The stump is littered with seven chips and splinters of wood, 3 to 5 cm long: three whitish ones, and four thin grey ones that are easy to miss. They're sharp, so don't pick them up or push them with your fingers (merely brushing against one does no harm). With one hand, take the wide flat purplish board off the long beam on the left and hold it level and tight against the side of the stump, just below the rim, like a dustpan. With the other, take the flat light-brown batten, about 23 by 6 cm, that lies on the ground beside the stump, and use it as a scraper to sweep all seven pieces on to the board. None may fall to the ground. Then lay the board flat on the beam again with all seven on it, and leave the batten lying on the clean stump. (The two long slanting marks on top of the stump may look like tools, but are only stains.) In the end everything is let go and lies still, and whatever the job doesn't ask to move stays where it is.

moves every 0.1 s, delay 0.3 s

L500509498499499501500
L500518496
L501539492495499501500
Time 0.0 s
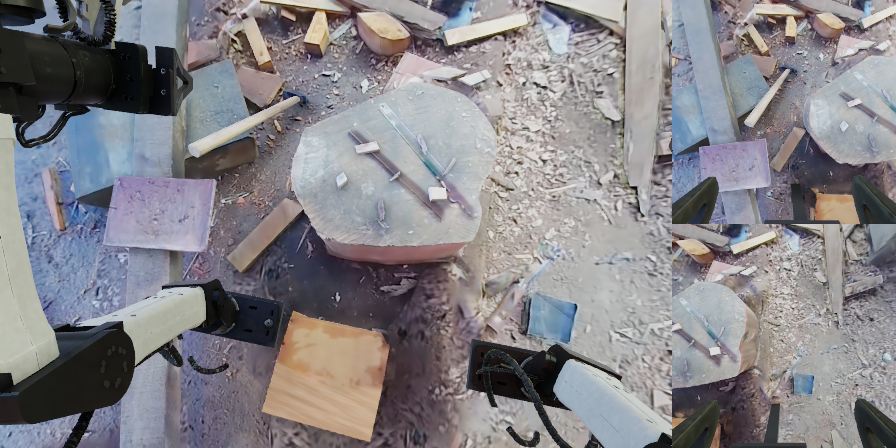C576 R588608287509587549598501480094 L432609316509587548598500482094

L503551490493500501500
L505563489491501501491
L505570490489501501491
L505579490487501502495
L504584489485501502500
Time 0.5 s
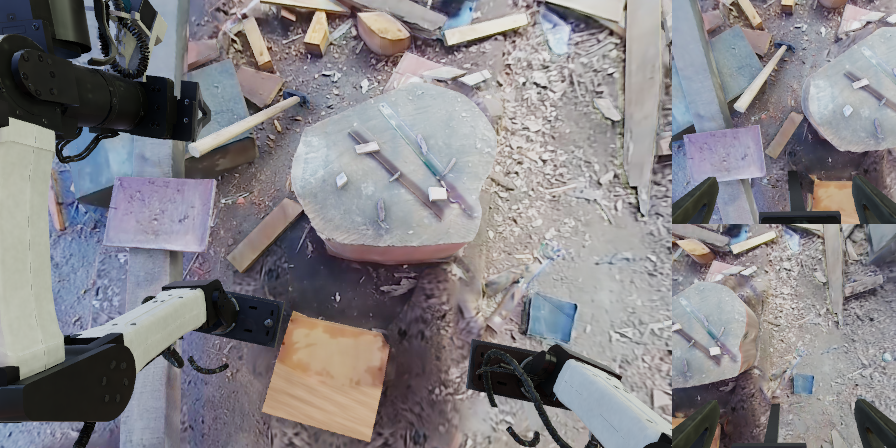C576 R588608287509587549598501480094 L433626311509593536598497481092

L503583486486501502500
L502582483487501502500
L502577479490501502500
L502575477492502501500
L507574475492502499500
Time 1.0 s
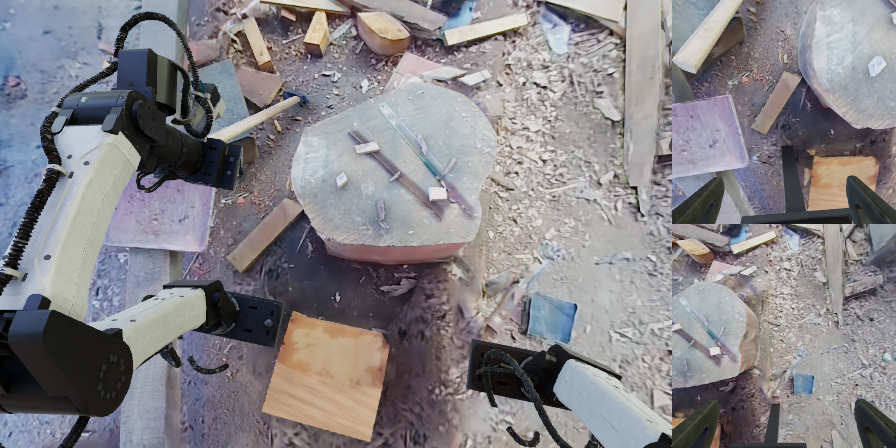C576 R588608287509587549598501480094 L435661301509599509598493480086

L511574474492502497500
L513573473493503497500
L513573473494503497500
L513568475496504498500
L512564479498505498500
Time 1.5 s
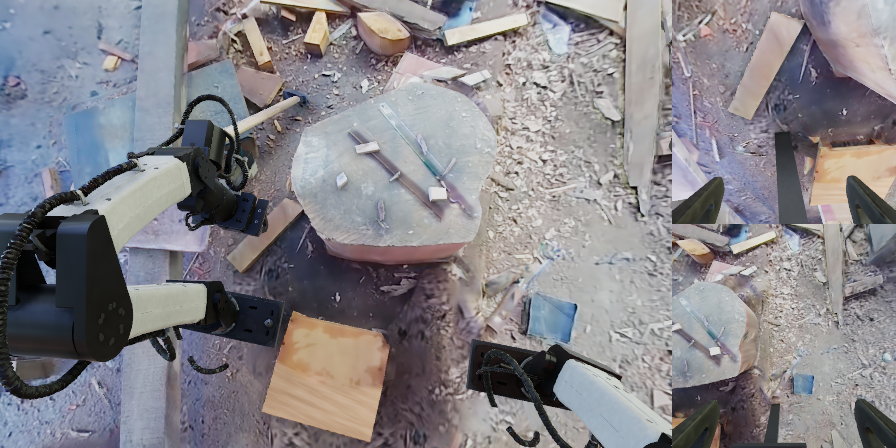C576 R588608287509587549598501480094 L436694285508599488597489478086

L505558486502509499500
L497556490504512501500
L486555510509519502500
L477555529514526503500
L469542546513532504500
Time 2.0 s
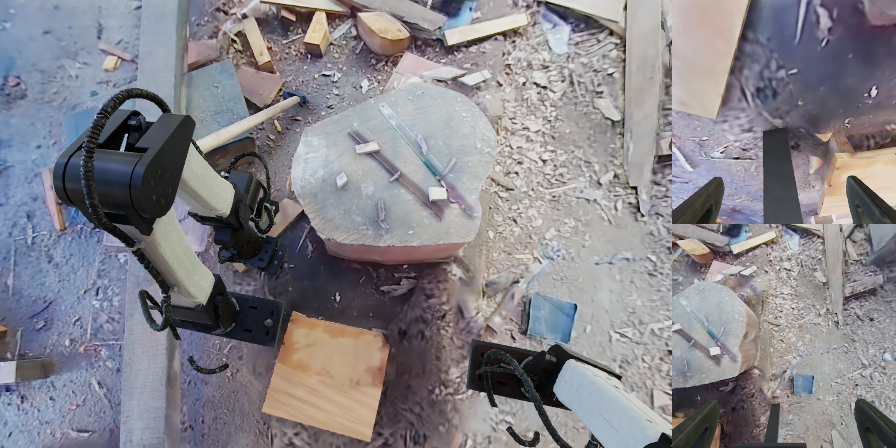C576 R588608287509587549598501480094 L438720269505596473595487472086

L464528555511536505500
L468508556510532506500
L474495546508527507500
L486494516501518504500
L495496499498511501500
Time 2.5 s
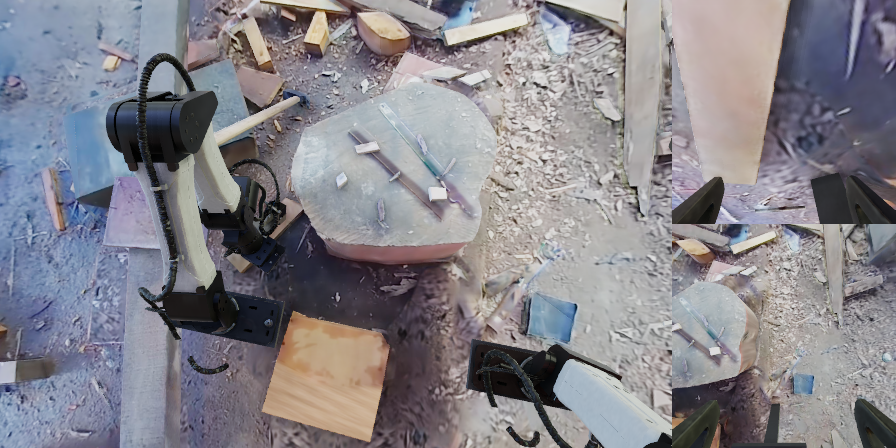C576 R588608287509587549598501480094 L430738281496599486583495445086

L498498491496506500500
L498499491496503500500
L498499493497502501500
L498499493497501501500
L498499493497501501500
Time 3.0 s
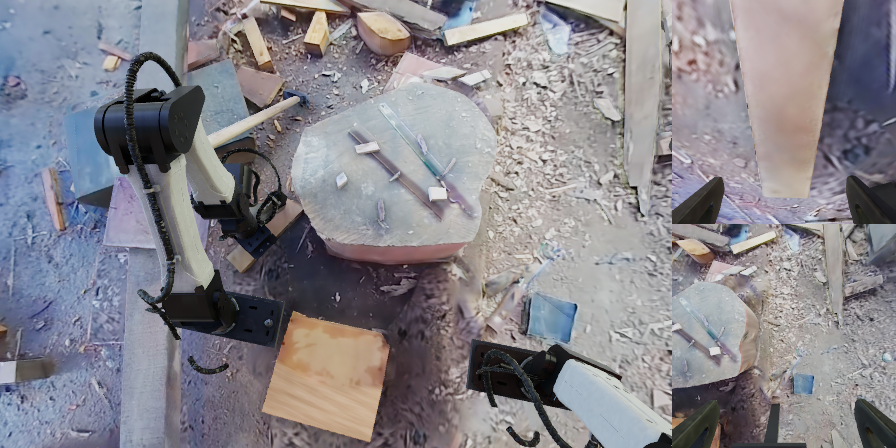C576 R588608287509587549598501480094 L426737289491599493572501431086

L498499493497501501500
L498499493497501501500
L498499493497501501500
L498499493497501501500
L499499493497500501500
L499499493497500500500
L499499493
L500499493
L499511494497499500500
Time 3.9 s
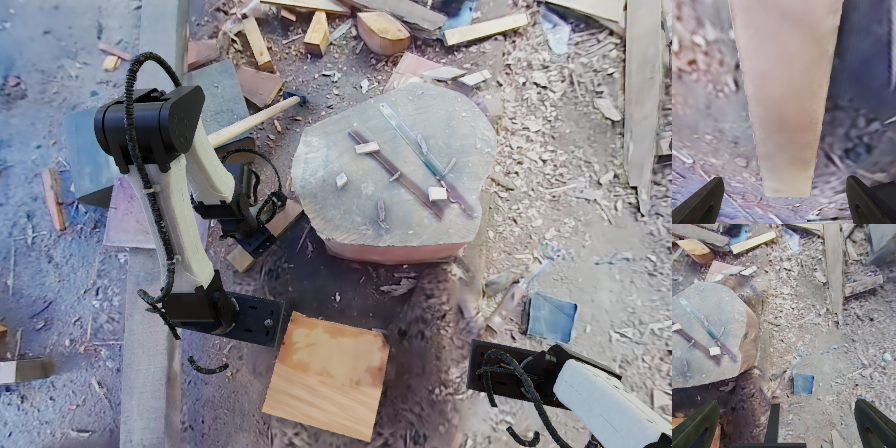C576 R588608287509587549598501480094 L426737289491599493572502430086

L498522495497499500500
L497531495497498500500
L497534501
L497527506
L498522507
L499513505502499500460
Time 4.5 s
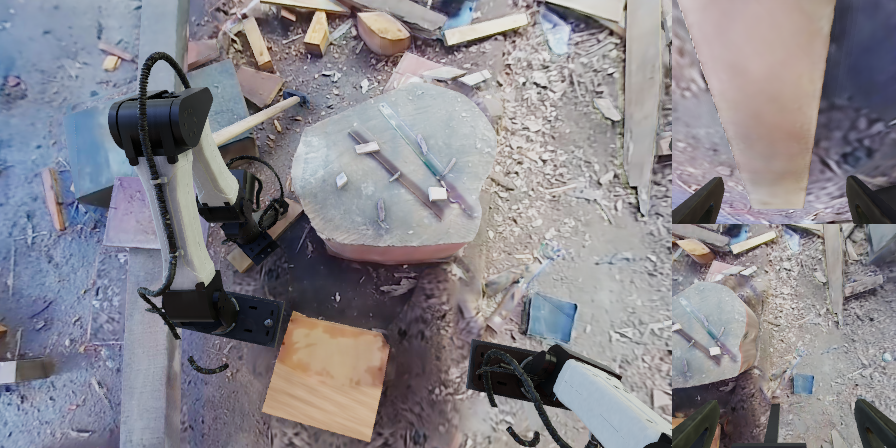C576 R588608287509587549598501480094 L426744285491599488572498430086

L499508503501499500460
L499504502501499500460
L499504501500499500460
L500504501500499500460
L500504501500499500460
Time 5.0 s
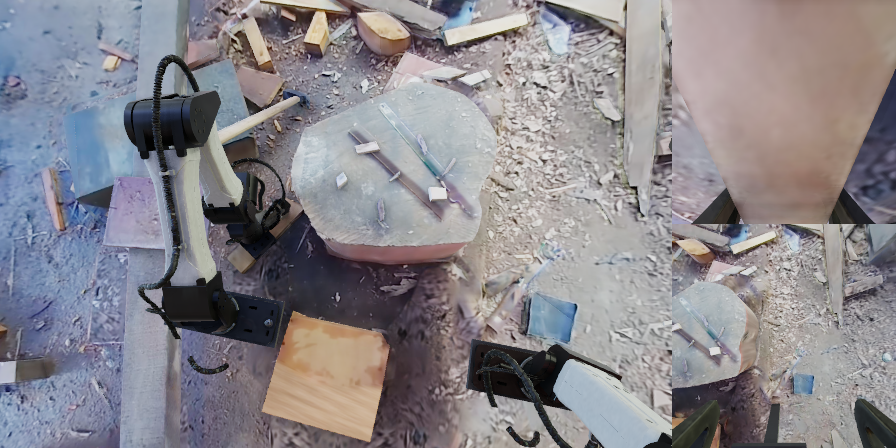C576 R588608287509587549598501480094 L425749287491599490572500431056

L500504501
L500504501
L500504501
L500504499
L500498494498499500490
L500491489496499499490
L500483491497499499490
L500474492497499499490
L500469493
L500470495
L500483498498500500490
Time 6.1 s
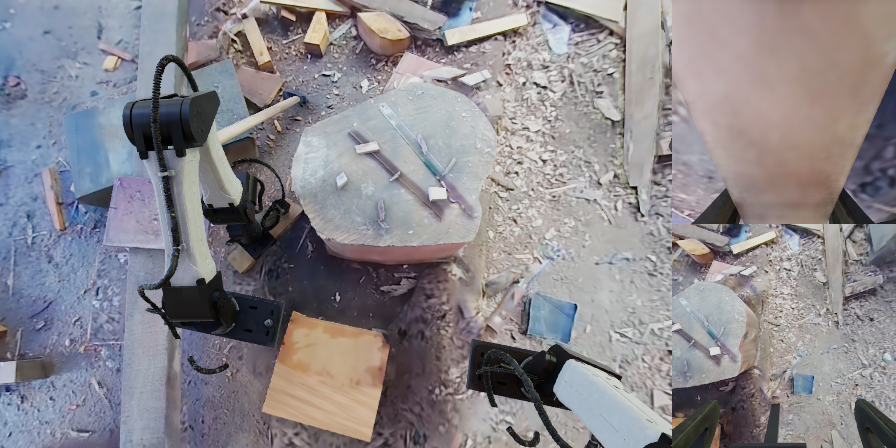C576 R588608287509587549598501480094 L425748287491599489572499431056

L501494498499500500490
L501499496
L501499496
L501499496
L501499496
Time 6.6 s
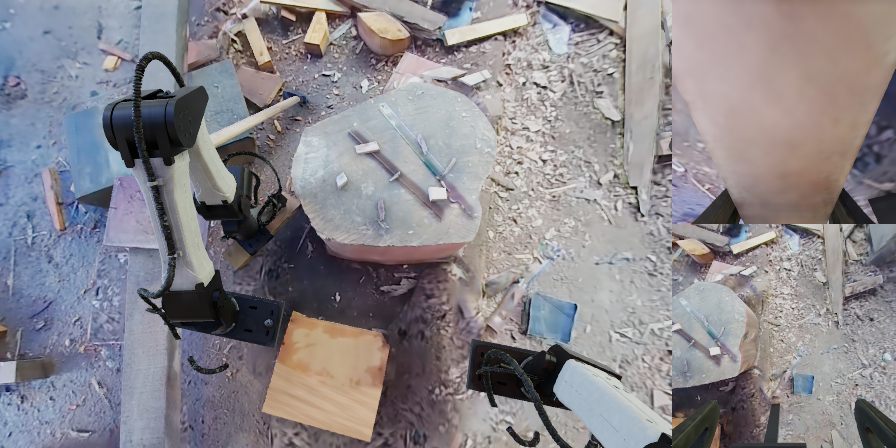C576 R588608287509587549598501480094 L425741289490599492572501431056

L501499496
L501499496
L501499496
L501499496
L500499496
L500499496
L500499496
L501499497
L501499497
L500499497
L500499497
L500499497
L501499497
L500499497
L500499497
L500499497
L501494492498495503490
L502490486497489506490
L504482487499478510490
L507474492502469513490
L512456513508461513490
L516442530512456513490
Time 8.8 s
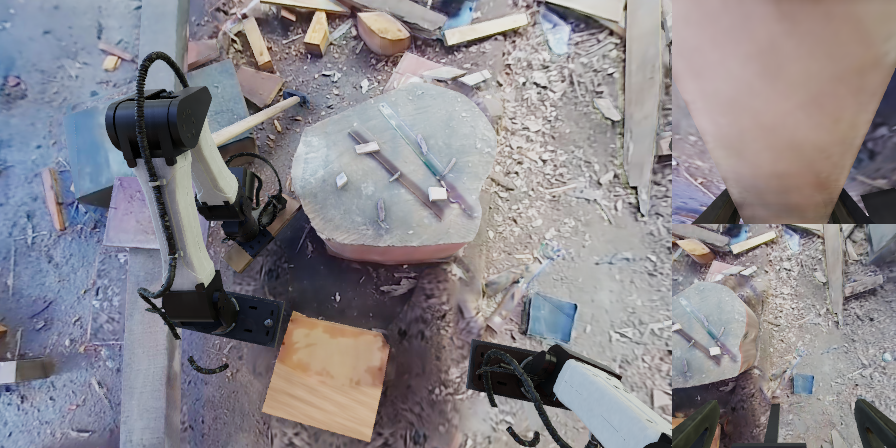C576 R588608287509587549598501480094 L426741286488599489576501435056

L522428529510458509490
L526422519506461505490
L532420506501468502490
L537420497497474501490
L550430494495482499490
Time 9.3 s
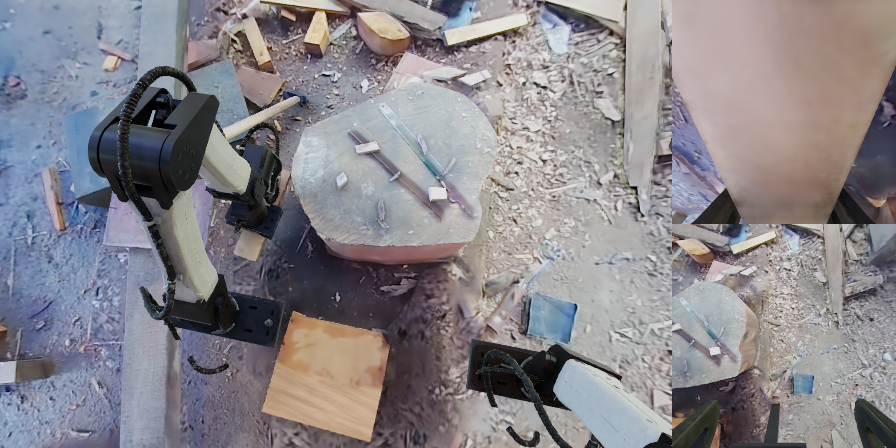C576 R588608287509587549598501480094 L433721295482598495594516470056

L561438496494488497490
L571458490490493497490
L575474485487497498490
L578486479486499499490
L580493475486501499490
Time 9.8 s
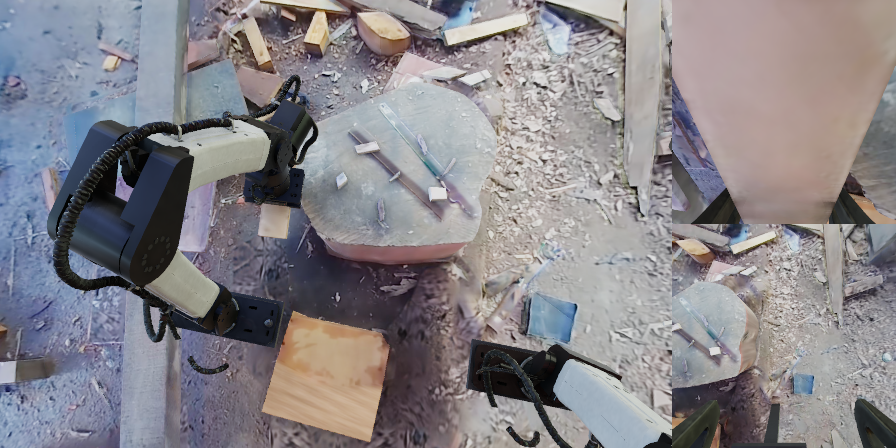C576 R588608287509587549598501480094 L453695301484599496598515489056

L581493474488501498490
L583493476490502496490
L584494476491502496490
L583496474491502496490
L582496474492503496490
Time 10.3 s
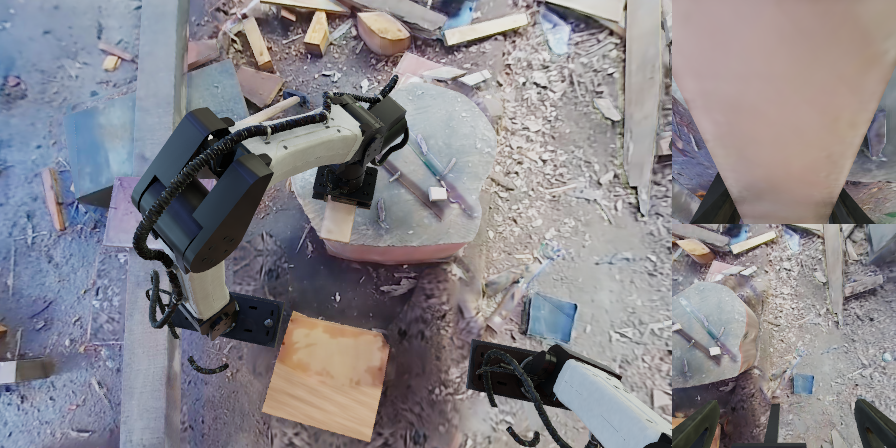C576 R588608287509587549598501480094 L487690297486598486597511479056

L582495474493503496490
L577495474494503495490
L574496474495503495490
L559506478496502494490
L548516485497500493490
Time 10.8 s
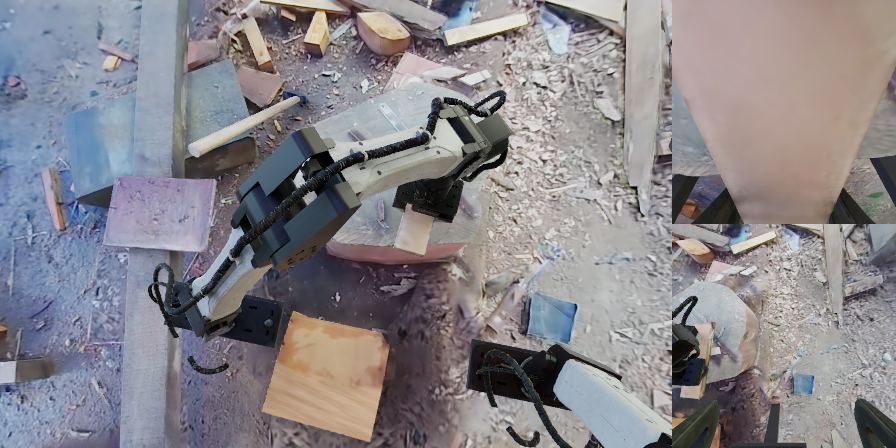C576 R588608287509587549598501480094 L523690290493598483595501469056

L520525488496499498490
L504529492496498501490
L502524496497498500490
L505521498498498498490
L505521498498498498490
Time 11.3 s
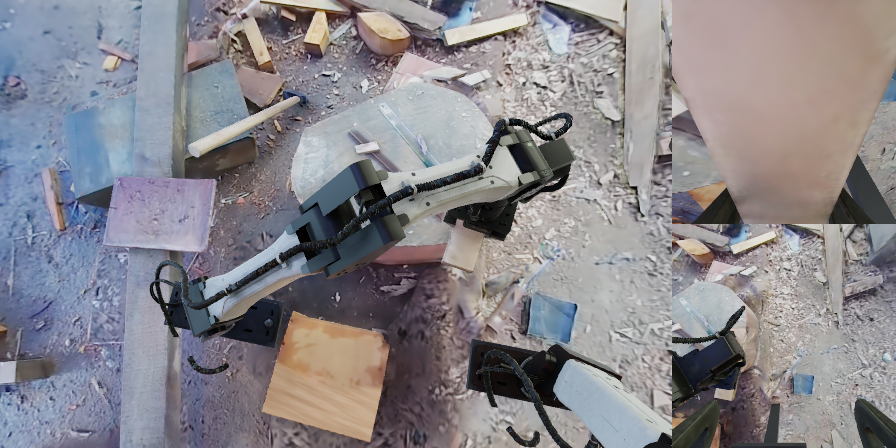C576 R588608287509587549598501480094 L542694283497598482593496464056

L503523498497498499490
L502522497497498500527
L502521497497499500527
L502521497497499500524
L502517497497499499500
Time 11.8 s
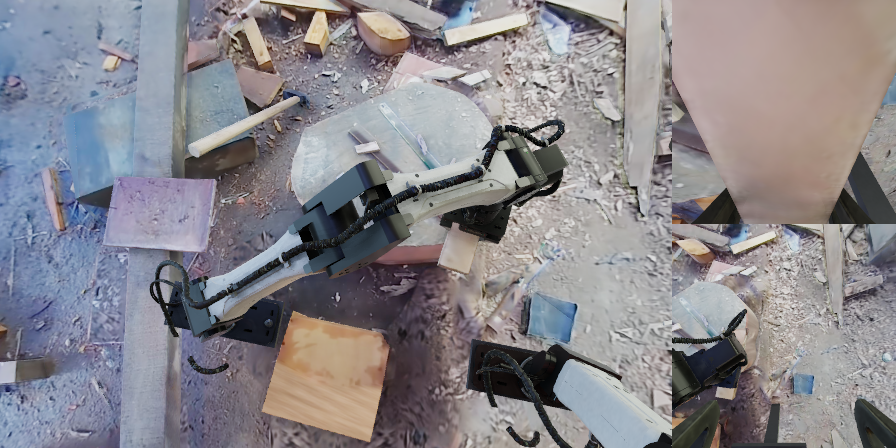C576 R588608287509587549598501480094 L541698283496598481594497465057

L503514497498498499500
L503514497498499499500
L503514497498499499500
L503514498498499499500
L506501502500499497500
L508489506502500495500
L508489506501500495500
L508490505501499495500
L508490505501499495500
L508490505501499495500
L508490505501499495500
L508490505501499495500
L508490505501499495500
L508490505501499495500
L507491505501500495500
L506492503501500496500
L504496501
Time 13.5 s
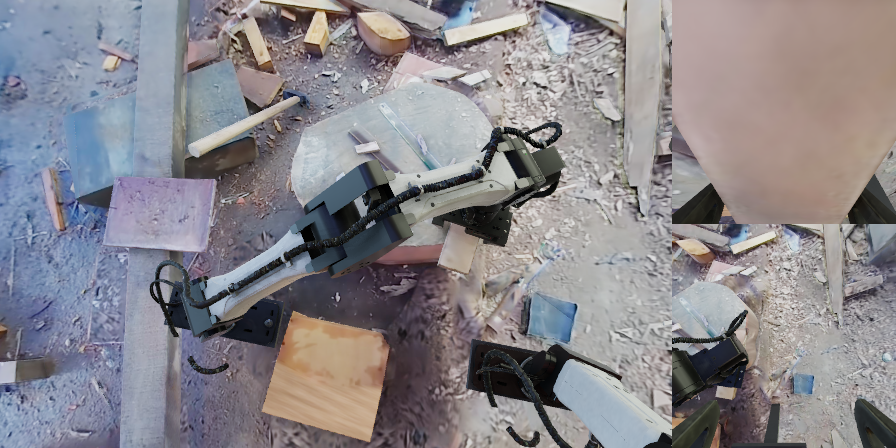C576 R588608287509587549598501480094 L541699283495598481594498465082

L502500499
L501502498
L501502498
L501502498
L501502498
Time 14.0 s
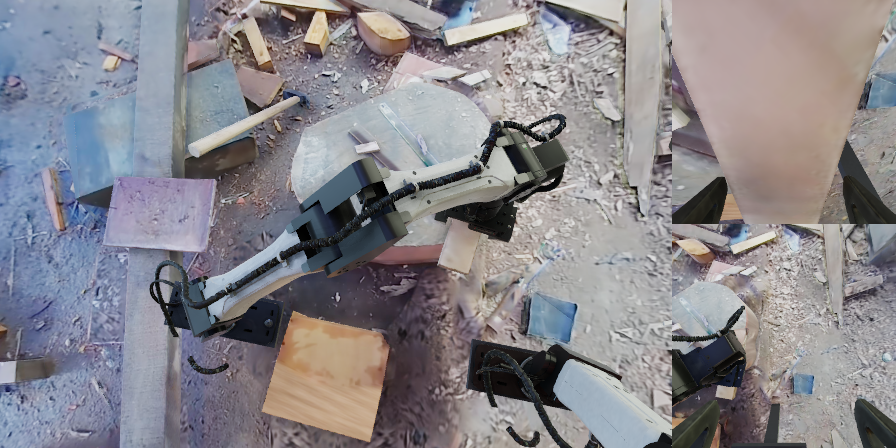C576 R588608287509587549598501480094 L543697284499598482594495466082

L501502498
L501502498
L501502498
L501502498
L500502498
R500497497501501499500 L502486498500501495500
R500494495502502498500 L504470497501502491500
R495504497500502499500 L490461506507503492500
R490515500498503500500 L480457516514504494500
R479535500494504502491 L453475523519507504484
R471547502491505503491 L432495529522509514484
R465564503485506503495 L416511531524510521475
R463574505482508503500 L410515533526511524484
